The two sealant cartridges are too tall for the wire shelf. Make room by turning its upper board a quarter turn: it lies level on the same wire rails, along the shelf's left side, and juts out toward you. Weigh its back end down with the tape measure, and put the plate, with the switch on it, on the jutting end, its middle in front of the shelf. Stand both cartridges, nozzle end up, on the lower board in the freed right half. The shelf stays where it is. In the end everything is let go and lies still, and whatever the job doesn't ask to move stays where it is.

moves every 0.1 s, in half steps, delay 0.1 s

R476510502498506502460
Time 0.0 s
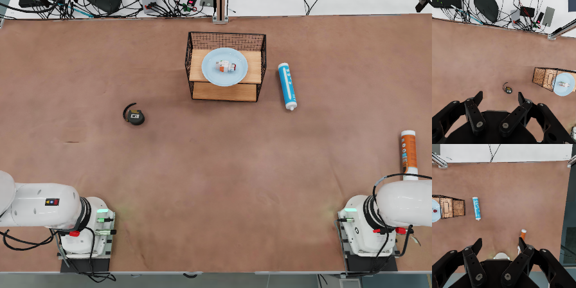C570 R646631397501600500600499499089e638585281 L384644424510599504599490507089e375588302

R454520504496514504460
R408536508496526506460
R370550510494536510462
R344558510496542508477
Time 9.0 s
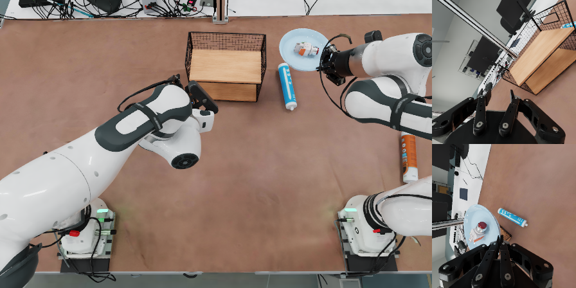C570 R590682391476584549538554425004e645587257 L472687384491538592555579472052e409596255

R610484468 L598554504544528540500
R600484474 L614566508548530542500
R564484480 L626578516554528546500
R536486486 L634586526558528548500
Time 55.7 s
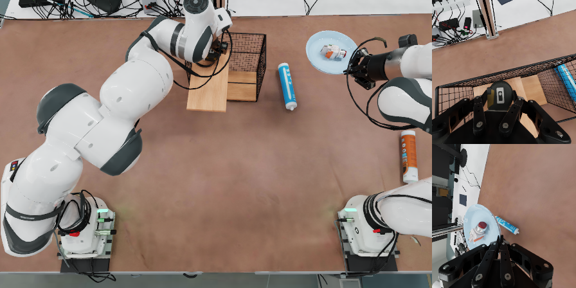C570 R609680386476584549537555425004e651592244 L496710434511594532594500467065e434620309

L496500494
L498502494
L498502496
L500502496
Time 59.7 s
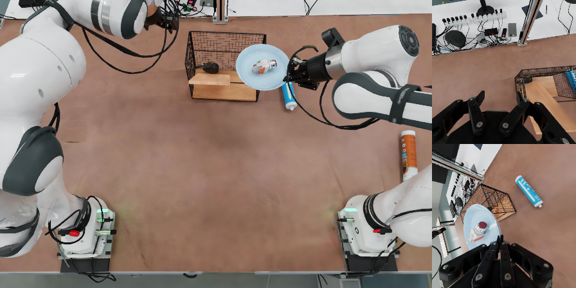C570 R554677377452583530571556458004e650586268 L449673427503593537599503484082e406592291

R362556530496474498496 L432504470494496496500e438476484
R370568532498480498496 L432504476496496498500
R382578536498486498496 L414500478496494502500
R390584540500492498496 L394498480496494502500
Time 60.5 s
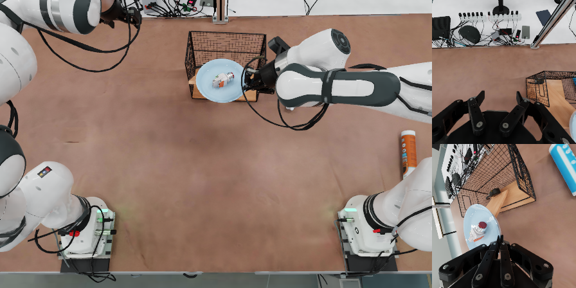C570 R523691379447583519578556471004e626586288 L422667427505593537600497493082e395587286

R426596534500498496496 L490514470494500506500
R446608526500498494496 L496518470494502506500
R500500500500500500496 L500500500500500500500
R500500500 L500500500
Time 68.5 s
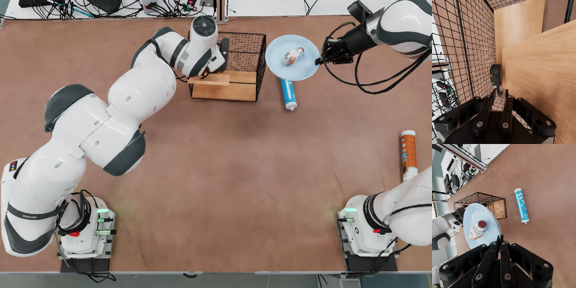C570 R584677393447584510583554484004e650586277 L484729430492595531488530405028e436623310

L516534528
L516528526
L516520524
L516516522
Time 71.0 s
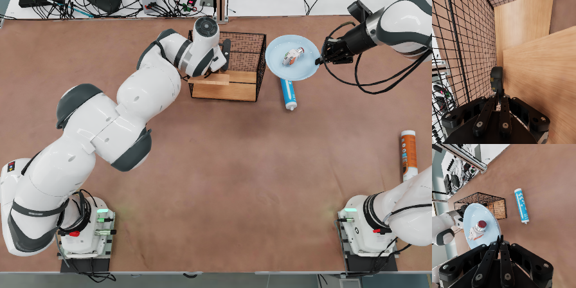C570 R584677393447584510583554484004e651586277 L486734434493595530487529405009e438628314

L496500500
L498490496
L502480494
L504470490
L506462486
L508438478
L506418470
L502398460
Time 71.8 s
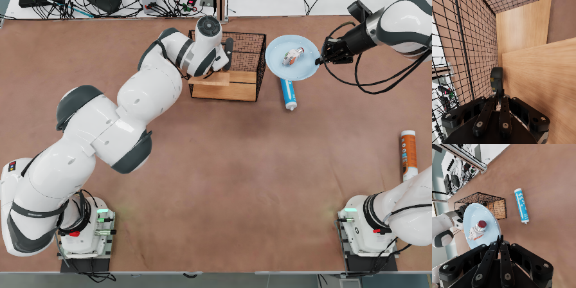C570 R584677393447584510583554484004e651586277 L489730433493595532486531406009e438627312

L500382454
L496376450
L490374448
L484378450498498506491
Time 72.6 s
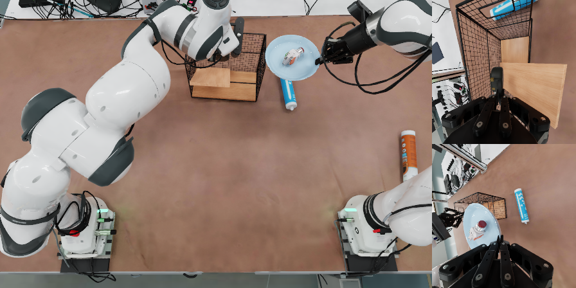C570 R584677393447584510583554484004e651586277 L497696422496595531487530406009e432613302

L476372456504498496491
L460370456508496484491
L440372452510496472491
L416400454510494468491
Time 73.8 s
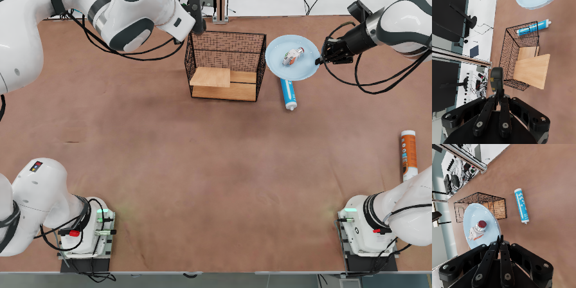C570 R584677393447584510583554484004e651586277 L473660415516585551509550414009e381587296

L426528468518496486491
L418540472520494492491
L414548474524492496491
L416560476524492500491
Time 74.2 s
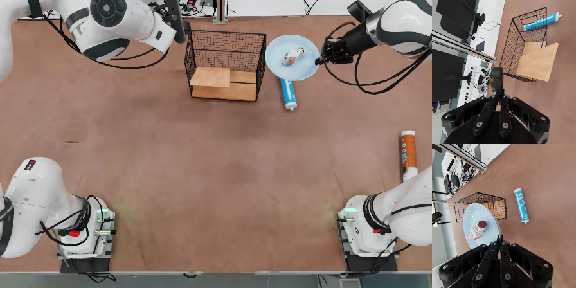C570 R584677393447584510583554484004e651586277 L459665415515580559518556419009e365588297

L422566478526492504491
L432574478524494506491
L442578482524494510491
L454586486524496512491
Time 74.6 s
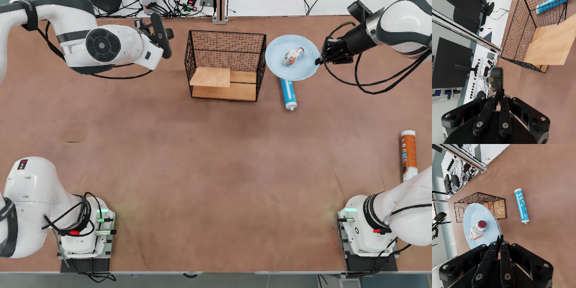C570 R584677393447584510583554484004e651586277 L444675416507573568523565428009e362587294

L462592492522496514491e554494502
L472602496522498516491e582494510
L478608498520498516491
L488612500520500518491
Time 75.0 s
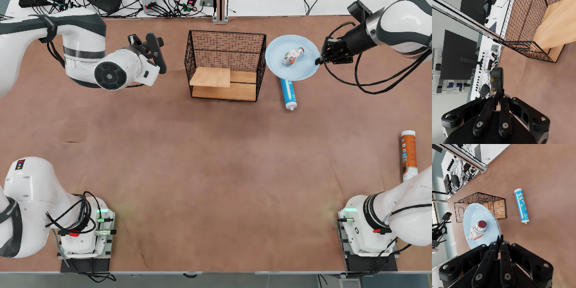C570 R584677393447584510583554484004e651586277 L434687417498565576524574437009e367587294

L496616502518502518491
L504622504516506518491
L506628504516506518491
L510626508514508518491
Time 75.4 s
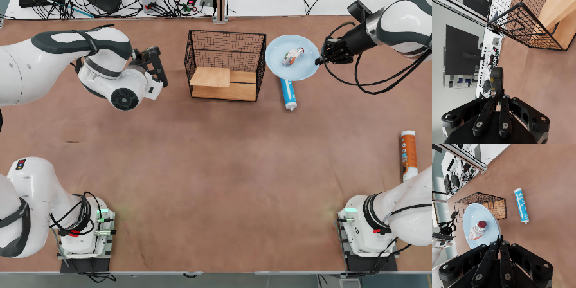C570 R584677393447584510583554484004e651586277 L429702418491558581521580444009e385588296

L516624508512510516491e696570514
L522618508510512514491e674576516
L520614506508512514491
L518606504506512512491
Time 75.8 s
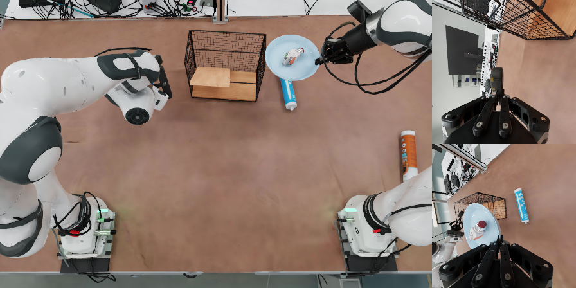C570 R584677393447584510583554484004e651586277 L429717419487551585516586451009e408595298

L514600502504512512491
L508592502504510510491
L504584500504510508491
L502578498502510506491
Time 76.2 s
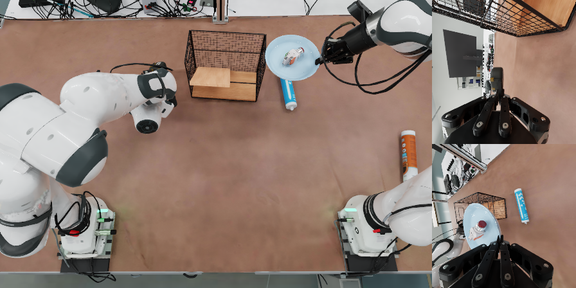C570 R584677393447584510583554484004e651586277 L431730420486547587510588454009e424605300

L502574496502510506491
L502556494500510504491
L504540494500508502491
L504526492498508500491
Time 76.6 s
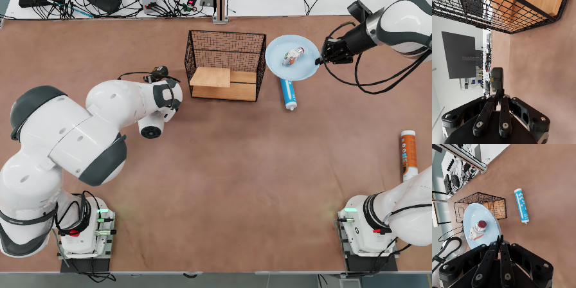C570 R584677393447584510583554484004e651586277 L430738421486545588508589456009e430611302

L504518490498508500491
L502514488496508500491
L500514488496508500491
L498514488496506500491
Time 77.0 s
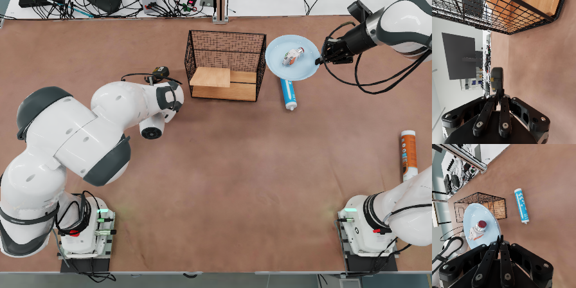C570 R584677393447584510583554484004e651586277 L431739421487544589507590456009e431613303

L496510488
L496504490
L498500492
L498498494
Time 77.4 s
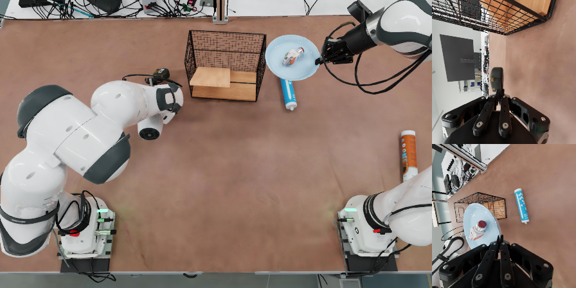C570 R584677393447584510583554484004e651586277 L431741421489546588506589455009e431613304

L500496494
L500494496
L502494496
L502494498
L502494498
L502494498
L502496498
L502496498
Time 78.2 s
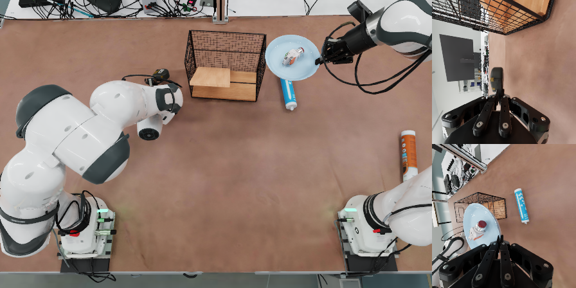C570 R584677393447584510583554484004e651586277 L431741420489546588506589454009e431612304

hold
hold
hold
hold
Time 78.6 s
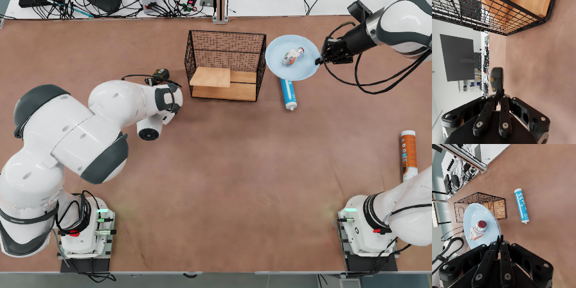C570 R584677393447584510583554484004e651586277 L431740420489546588507589454009e430612304

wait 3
L498508502
L498516500
L498524500
L498530502
L500536502
L498542506
L496538508
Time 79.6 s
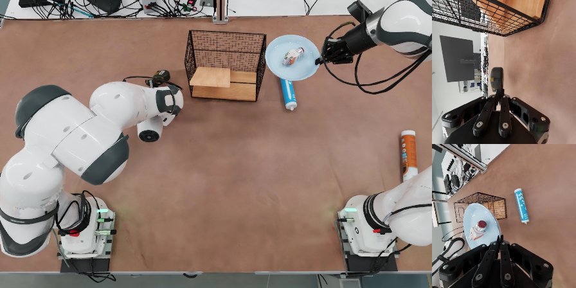C570 R584677393447584510583554484004e651586277 L432741419489546588505589454009e431612303

L494534510
L496528512
L498524514
L498522514500498498523
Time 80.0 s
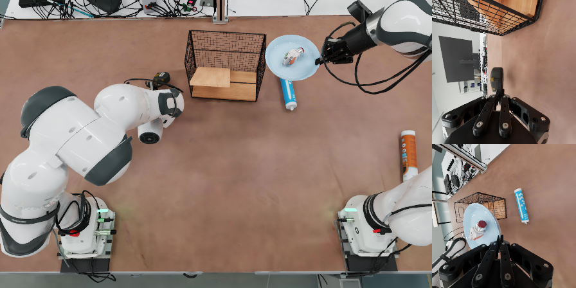C570 R584677393447584510583554484004e651586277 L431743418489546588504589454009e432614304

L498520514500498498523
L500520514500498498523
L502518510500498500514
L502516506
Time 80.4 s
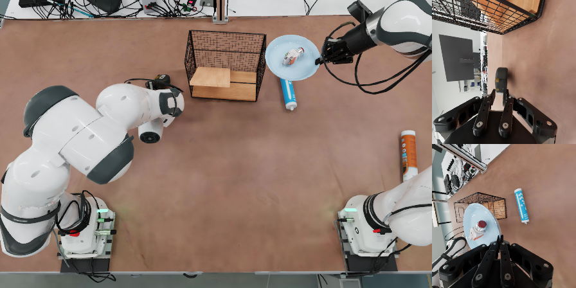C570 R584677393447584510583554484004e651586277 L431744419489545588506589455031e433615304

L502510500
L502504498
L502502496
L504502496
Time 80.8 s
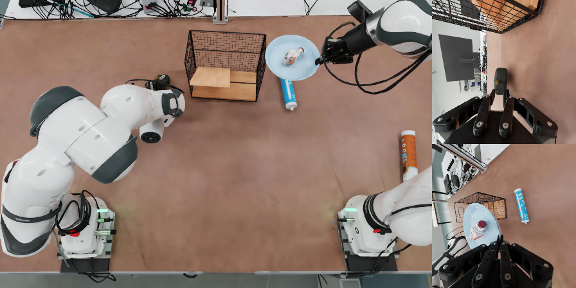C570 R584677393447584510583554484004e651586277 L431746420488545589506589456032e434617305

L502502496
L502502496
L502502496
L502502496
L502502496
L502502496
L502502496
L502502496
L502502496
L502502496
L502502496
L506498476
L508496454
L512488426
L512482400
L518446376498504502500
L522404366
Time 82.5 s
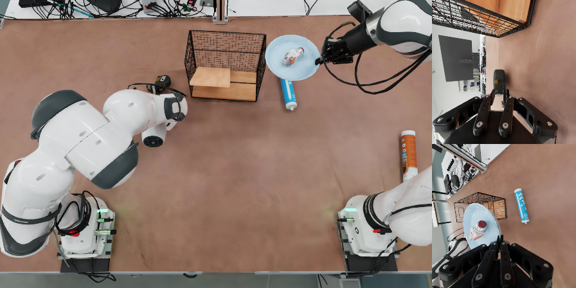C570 R584677393447584510583554484004e651586277 L434747414489546588506589455032e434615301

L534360370500504502500
L544342372496504500500
L552340374492504498512e282348456
L552350378486504496512e260368488
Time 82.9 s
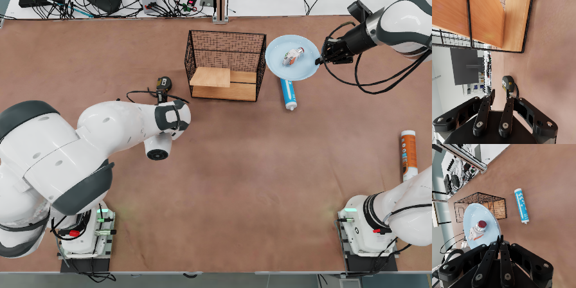C570 R584677393447584510583554484004e651586277 L445731401492543590503590457032e424603289

L558364384482504496511
L564382388478506496500
L570400400476508498500
L574410414474510498500
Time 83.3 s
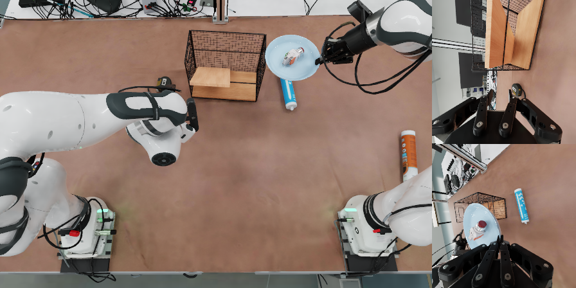C570 R584677393447584510583554484004e651586277 L461708388497546589505589454044e399589287

L580426434474512502500
L590436452476512504500
L592456474478512506500
L598476490480514508500
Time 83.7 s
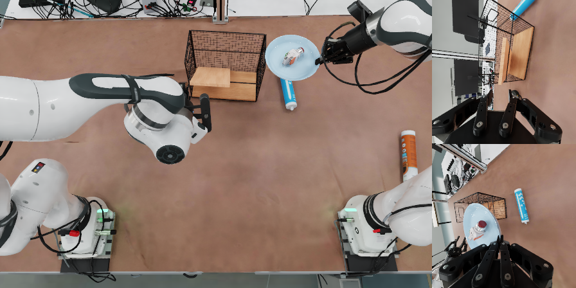C570 R584677393447584510583554484004e651586277 L475695380503556583504583444044e385586291

L588502510482512510500
L578522528486510514500
L552542544494506514500
L530552552500504512500
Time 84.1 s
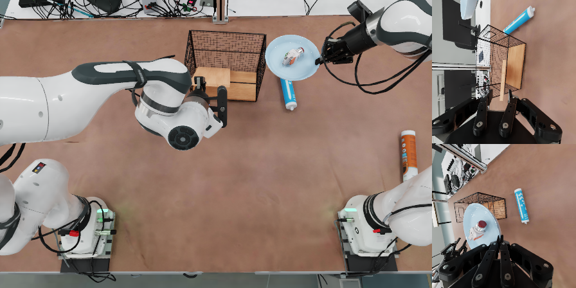C570 R584677393447584510583554484004e651586277 L490692380509565576499576435044e393587288

L508548544502500512500
L492536530500500510500
L488520518498498508500
L486510508
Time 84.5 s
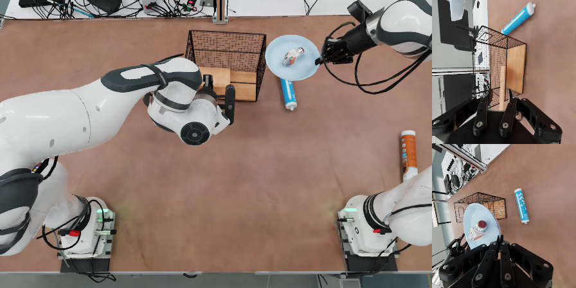C570 R584677393447584510583554484004e651586277 L494697385508564577496577436044e406591283

L484506504
L482508502496500504500
L482508502
L486508498
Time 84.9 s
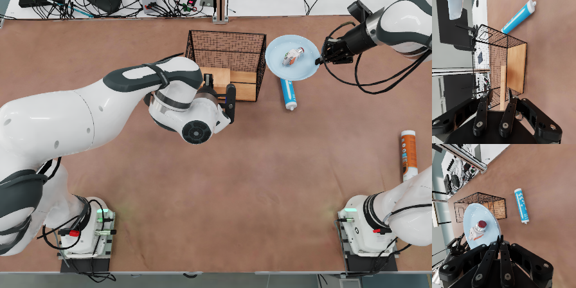C570 R584677393447584510583554484004e651586277 L494697386507564577495577436044e407591283

L490508494
L492506492
L494504492
L496502494
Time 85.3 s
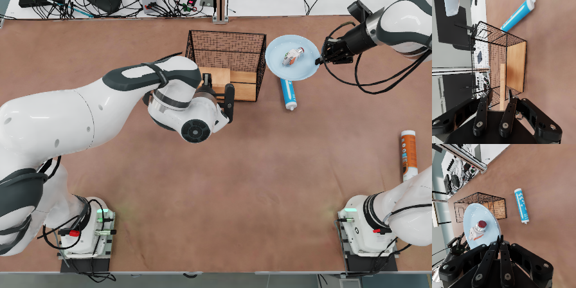C570 R584677393447584510583554484004e651586277 L493698387506564576494577436044e407591283

L498500494
L500498496
L500496496
L500496496
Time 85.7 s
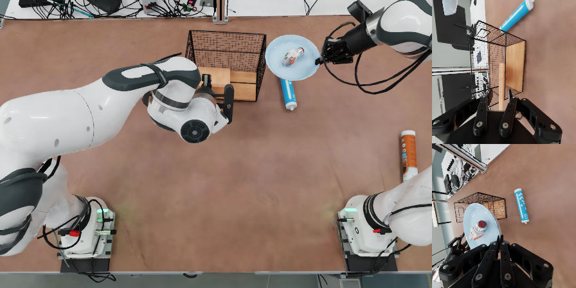C570 R584677393447584510583554484004e651586277 L492699386507565576494576435044e407591283

hold
hold
hold
hold
